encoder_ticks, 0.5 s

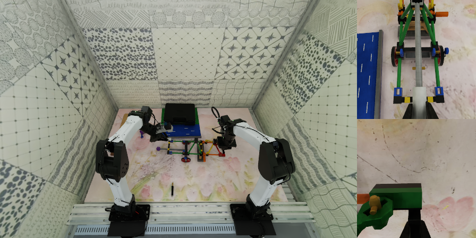R joints 15 103 76 -60 1 18, 326 -222 80, 2 0 -100, -5 -100 0, 10. L joints -10 106 89 -66 44 81, 345 128 170, -5 -70 -71, -100 6 1, 15. Camera -99 53 877, 64 0 -77, -1 -100 -1
2220,3224,2915,1360,2054,2250,10,1931,3254,3063,1294,2548,2966,15

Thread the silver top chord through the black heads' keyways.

2220,3224,2915,1360,2054,2250,0,1926,3246,3048,1313,2564,2956,0
